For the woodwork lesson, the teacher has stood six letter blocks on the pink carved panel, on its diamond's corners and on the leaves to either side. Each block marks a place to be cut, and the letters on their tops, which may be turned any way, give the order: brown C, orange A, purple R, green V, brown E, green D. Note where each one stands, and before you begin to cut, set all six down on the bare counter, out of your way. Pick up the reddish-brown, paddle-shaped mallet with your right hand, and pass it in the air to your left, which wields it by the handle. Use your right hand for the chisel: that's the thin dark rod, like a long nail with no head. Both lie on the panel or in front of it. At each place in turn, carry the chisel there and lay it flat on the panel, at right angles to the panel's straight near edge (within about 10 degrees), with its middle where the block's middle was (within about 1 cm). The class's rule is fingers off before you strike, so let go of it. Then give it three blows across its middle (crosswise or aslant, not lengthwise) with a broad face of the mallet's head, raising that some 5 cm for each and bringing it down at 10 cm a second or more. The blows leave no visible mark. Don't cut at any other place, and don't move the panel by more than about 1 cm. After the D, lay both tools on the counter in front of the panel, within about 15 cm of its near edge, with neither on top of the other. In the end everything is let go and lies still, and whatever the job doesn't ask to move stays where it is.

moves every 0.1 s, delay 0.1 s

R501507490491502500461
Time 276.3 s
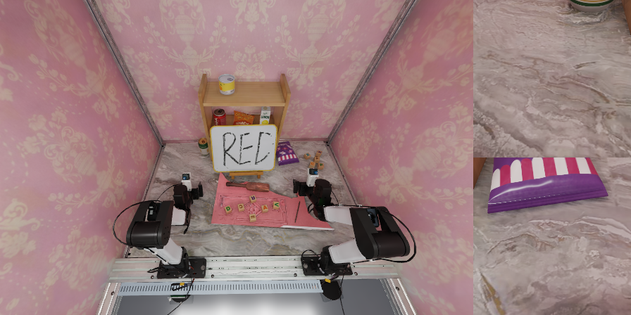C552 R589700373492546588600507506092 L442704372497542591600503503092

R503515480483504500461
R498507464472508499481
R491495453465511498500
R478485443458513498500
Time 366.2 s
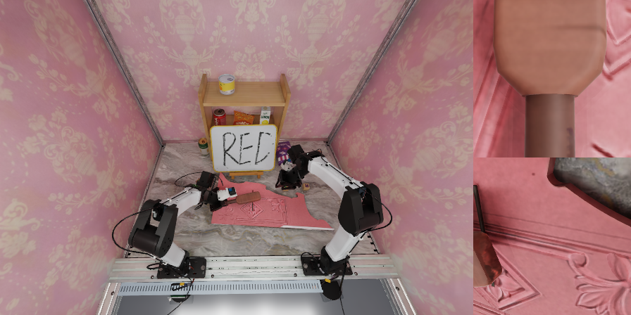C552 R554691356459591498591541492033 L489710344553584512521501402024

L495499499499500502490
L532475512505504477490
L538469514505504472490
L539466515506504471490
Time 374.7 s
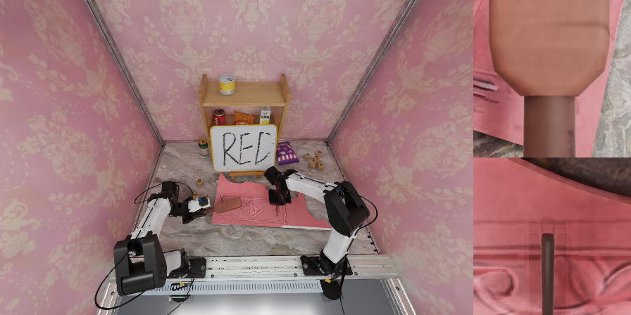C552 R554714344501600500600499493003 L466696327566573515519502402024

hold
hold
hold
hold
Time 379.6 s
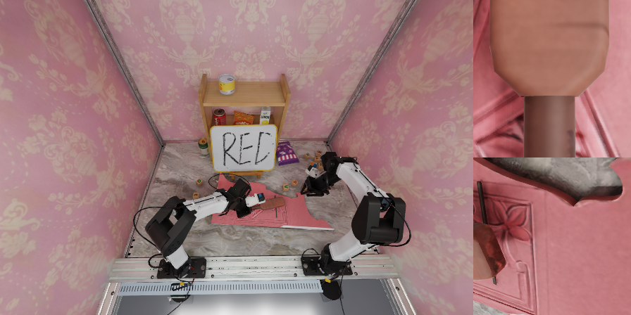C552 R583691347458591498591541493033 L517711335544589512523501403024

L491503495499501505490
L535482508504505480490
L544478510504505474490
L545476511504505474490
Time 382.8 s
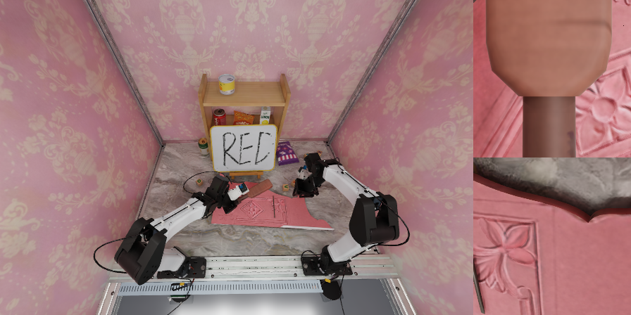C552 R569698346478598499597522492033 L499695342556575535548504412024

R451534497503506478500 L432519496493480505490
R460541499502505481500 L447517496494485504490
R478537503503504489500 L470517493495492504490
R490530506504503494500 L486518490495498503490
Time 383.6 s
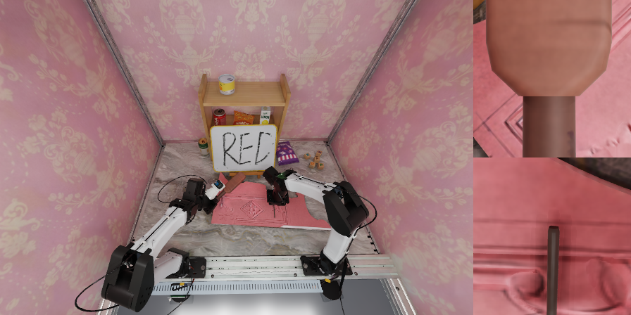C552 R551714344497600500600503494033 L480696344547576545566503425024

R508508494499501497500 L498514491495501503490
R507507495499501497500 L498511494496501502490
R507507495499501497500 L498507497
R507506494499501497500 L499505499
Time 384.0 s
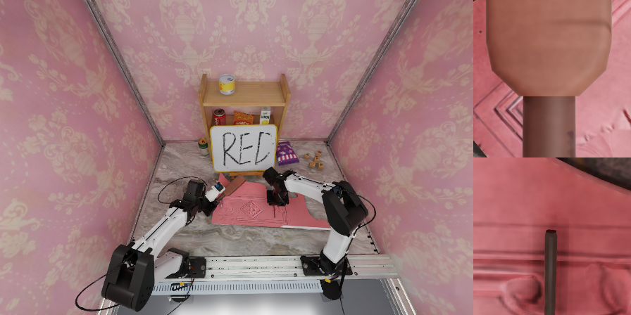C552 R551715344497600500600503494033 L479699342546579542565502424024

R507506494498501497500 L500502500
R506505495499501497500
R504503498
R503502498
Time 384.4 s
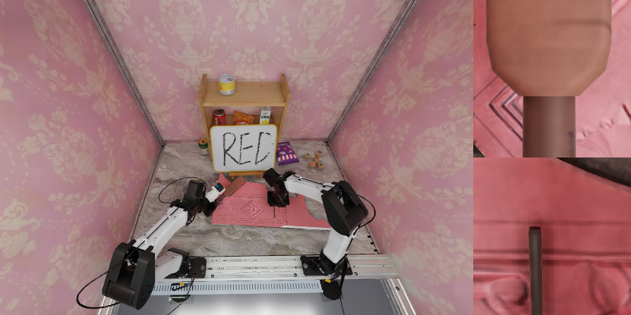C552 R552716343499600500600501493033 L479699341545579541565502424024

hold
hold
hold
R500500499499499500466
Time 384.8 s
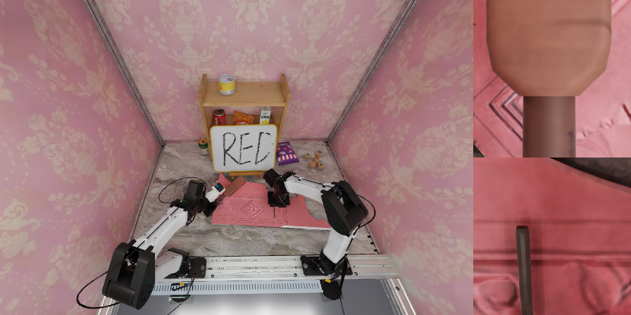C552 R553716343500600500600499493033 L479699341545579541565502424024

R500500500499500500466
R500500500499499500488
hold
hold
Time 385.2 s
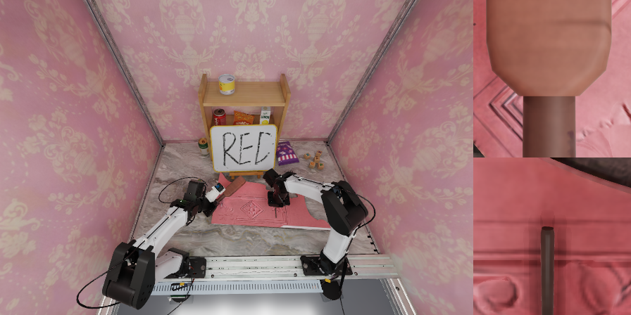C552 R553717343501600500600499493003 L479699341545579541565502424024

hold
R500498497499500500497
R501497495498501499497
R496487491497502499497
R492477488497504499497
R471473484500505500497
R451474479502506501497
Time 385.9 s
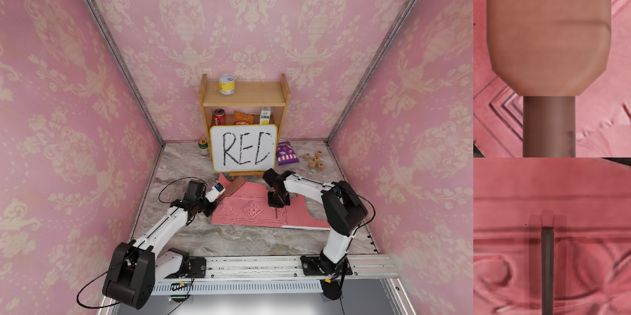C552 R551714340503600496600497491003 L479699341545579541565502424024

R435481472503504502497
R430489469502504502497
R442502474501504502497
R454508479501503502497
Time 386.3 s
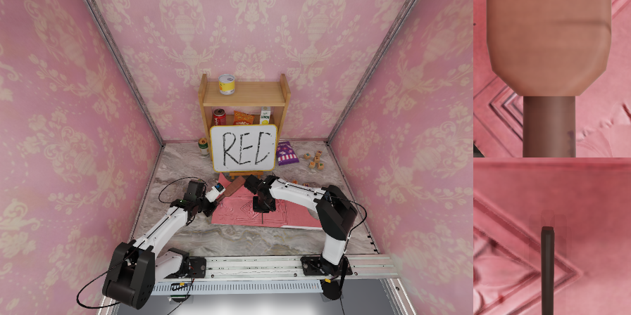C552 R529710330501600499600499495003 L479699341545579541565502424024

R473509489501503502497
R483507499502502503497
R490502503502502503497
R492499504502502503497
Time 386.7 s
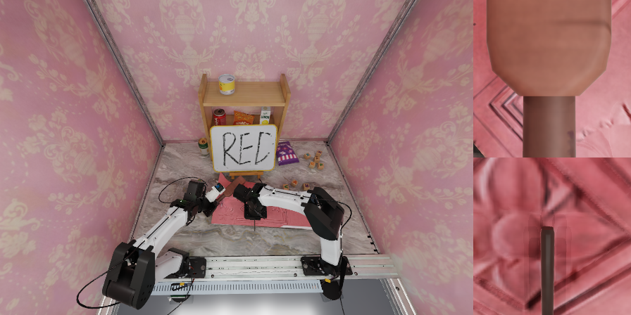C552 R524714326503600498600497494003 L479699341545579541565502424024

R494497503502502503497
R495497503502502503497
R495497503502502503497
R495497503501501502497
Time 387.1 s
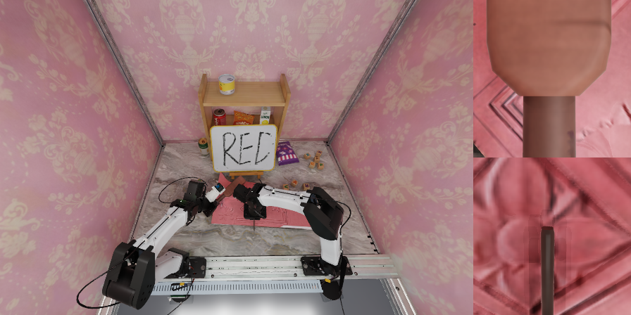C552 R524715327503600498600497494003 L479699341545579541565502424024

R495497503
R496497502
R496497502
R496497502
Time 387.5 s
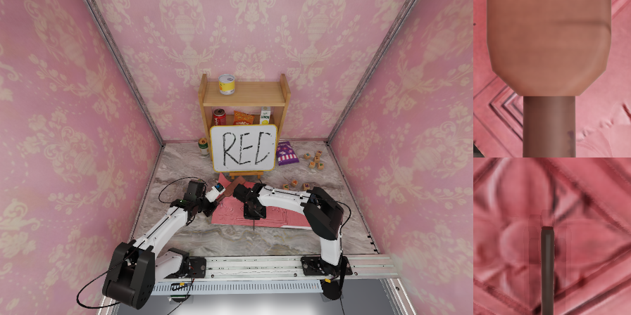C552 R523714327502600499600498493003 L479699341545579541565502424024

R497497502
R497498501
hold
hold
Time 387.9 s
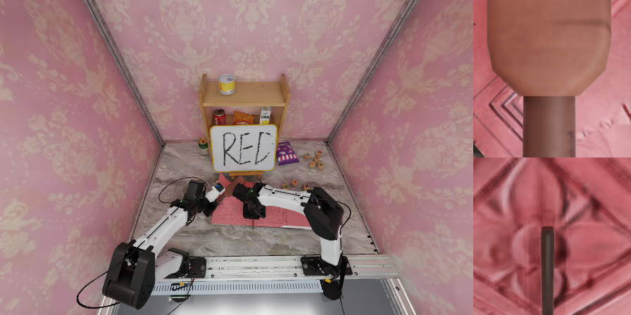C552 R523714327501600499600499493003 L479699341545579541565502424024

hold
R501500499500500500531
R502500498500500500531
R502493498499499501521
R502487497498498501500
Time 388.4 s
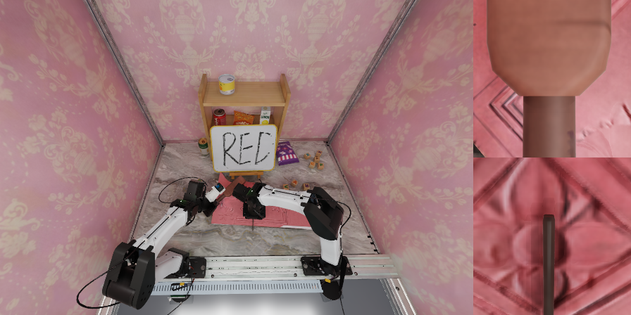C552 R522714327501600499600499493033 L479699342545579541565502424024

R510473498498496508500
R519459499498493515500
R542451500499492524500 L506500490500507500490
R558451501499492530500 L513501480500513500490
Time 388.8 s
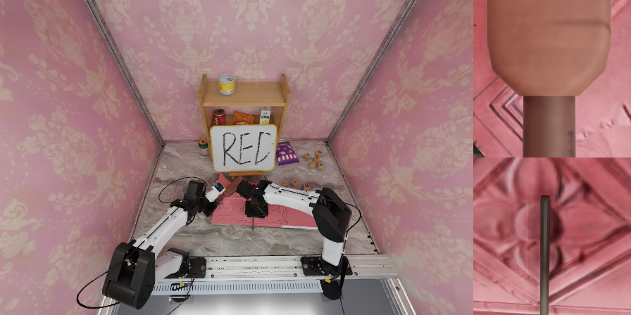C552 R527704328489599497599511494033 L479699342545579541565502424024

R564460500500494529500 L527502463501526500490
R559466501500494527500 L540503447502537500490
R540478500501495519500 L540514443501540500490
R526489497500497511500 L534526445499538501490
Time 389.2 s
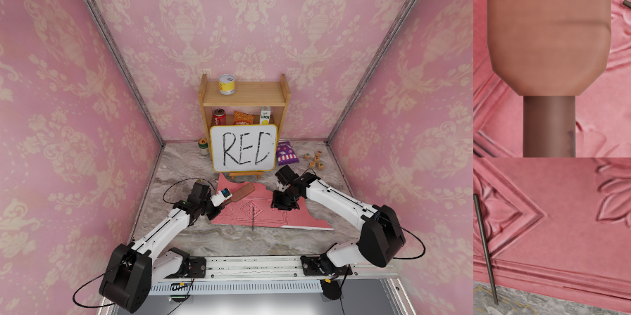C552 R548693332466594500593534489033 L488698334554578532545505411024

R509497492500495506500 L516531458496525502490
R503501490499495503500 L506527471495514502490
R501501491499496502500 L501516483496507501490
R501500492500497502500 L501509489498504500490
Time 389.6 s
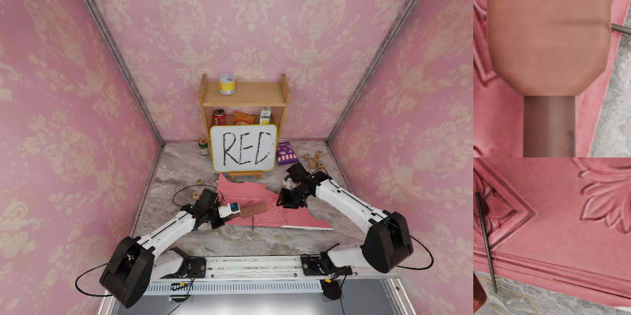C552 R552691333460592500591540490033 L495704324558580516523504403024

R501500492500497502500 L500507490498504499490
R502500493 L500507489498503499490
R501500495 L499507489497503500490
R501500497 L499508489497503500490
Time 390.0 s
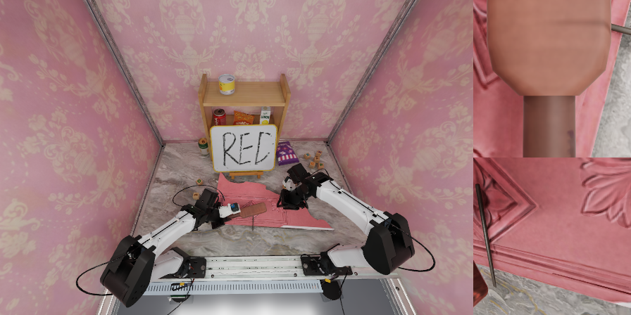C552 R552691331459591499591541492033 L495704324559579517522504403024

R500501498 L499507489497503500490
L499506491497502500490
L500503494
L500500498
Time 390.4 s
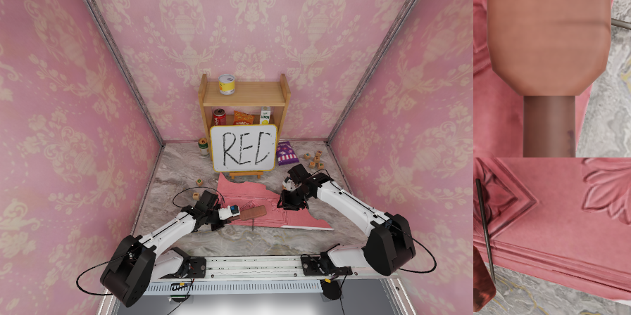C552 R552691331458591498591541493033 L495706322559579514520502402024

hold
hold
hold
hold
L489508496498499507490
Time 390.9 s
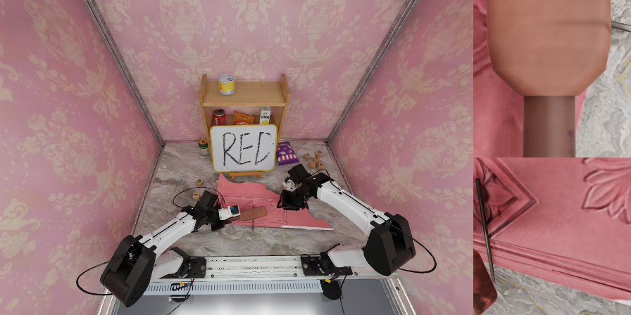C552 R552691331458591498591541493033 L495706322559579513519502402024

L478515493497498513490
L467522490496497521490
L458525489496495526490
L451525487495494530490
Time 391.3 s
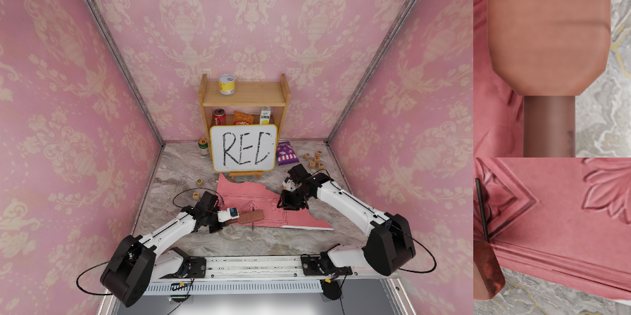C552 R552691331458591498591541493033 L489710318549587510520500402024

L445524485495494532490
L492499501501498504490
L534478515506502478490
L543472517506503473490
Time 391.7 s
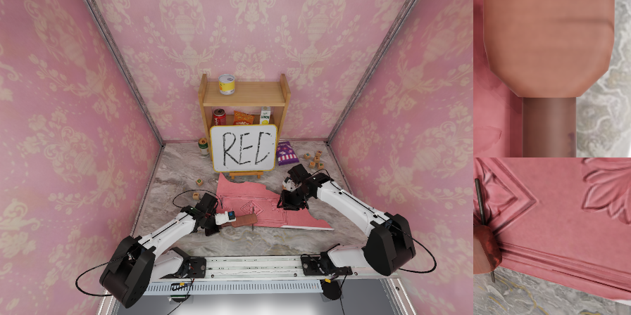C552 R552691331458591498591541493033 L485712317542590509521500402024

L544469518507503472490
L514489508502500491490
L488509499499497507490
L470520493496495519490
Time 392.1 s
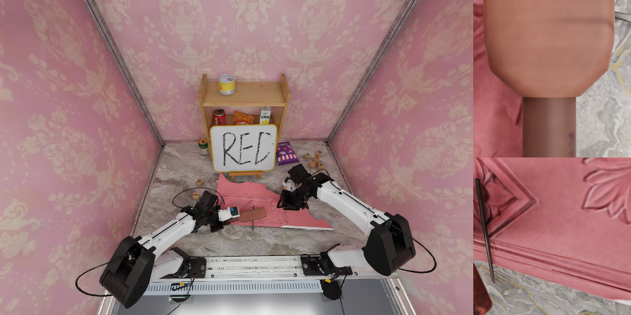C552 R552691331458591498591541493033 L494707320557581512518502402024

L459526490495495526490
L450527486494494530490
L445525485494494533490
L492500501500498504490
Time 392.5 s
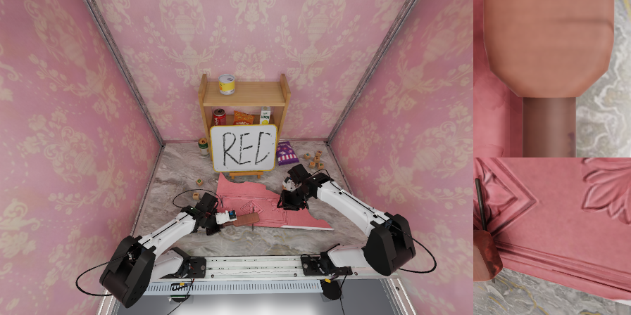C552 R552691331458591498591541493033 L484713316539592508521500402024

L538476517506503476490
L545470519507503472490
L545468520508503471490
L515488509503500490490
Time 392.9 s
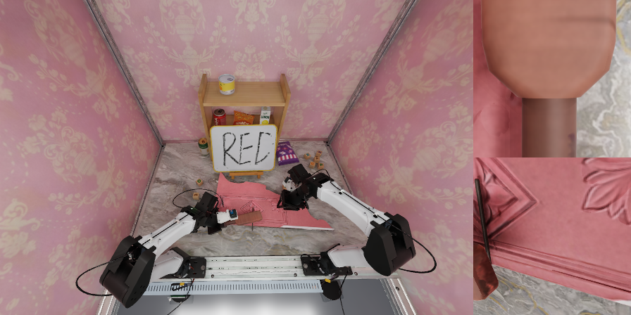C552 R552691331458591498591542493033 L492708319555583511518501402024

L489507500499497507490
L470520493496495519490
L459525490495494525490
L451526487495494530490
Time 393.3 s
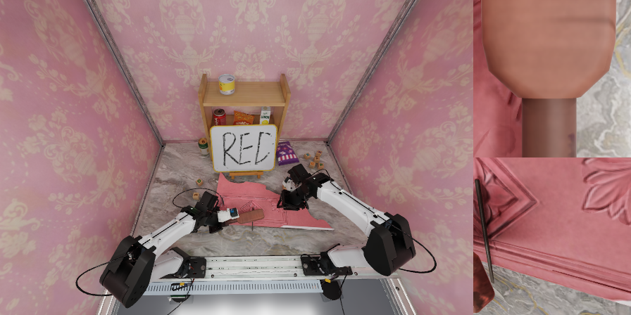C552 R552691331458591498591542493033 L489710318549587510520500402024

L446525485494494533490
L492500501500498504490
L539475518507503475490
L547470520508504471490
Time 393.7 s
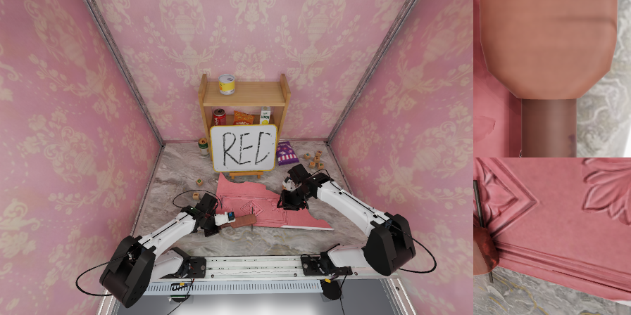C552 R552691331458591498591542493033 L485713316541591508521499402024

L546467521508503471490
L519477510503500482490
L496485501498497491490
R496504502500504495500 L468486501498491496490
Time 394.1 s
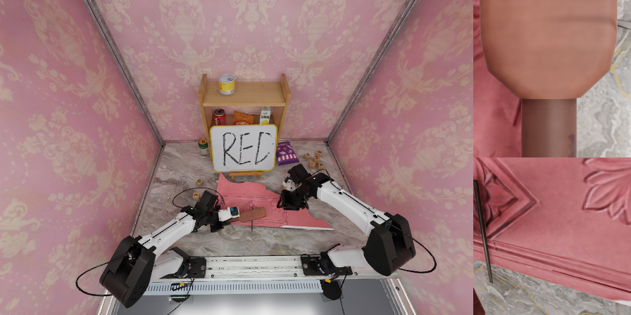C552 R552691331458591498591542493033 L494706320559580511518501402024

R491509505501508490500 L448484502498487498490
R474518502501509482500 L434488505500484500490
R459526500500508475500 L430493504500484500490
R445531499500506472500 L428498505499483501490
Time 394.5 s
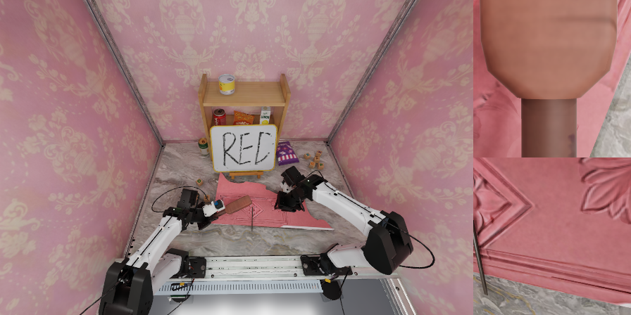C552 R548694329468595499594532490033 L476701325558577526538502408024

R440531501502505472500 L428498508500482500490
R446533502503504477500 L436495510501484500490
R454535502503502482500 L443493512501485499490
R476535501502502487500 L465493508501491499490
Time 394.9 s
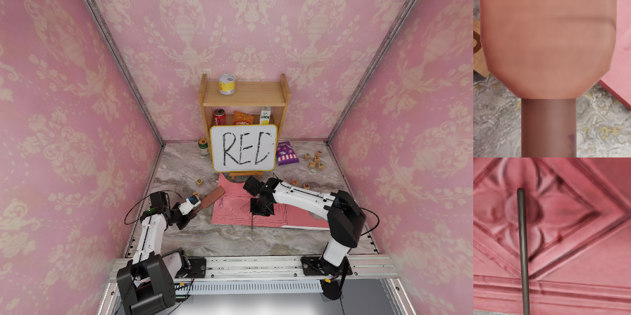C552 R525705327490600499599510493033 L450702329547579540563502422024

R490533501501501492500 L482494504500495498490
R501525501501501495500 L497495500500499497490
R503521500501500496500 L501495499499500497490
R505518498500500495500 L502495499499500497490
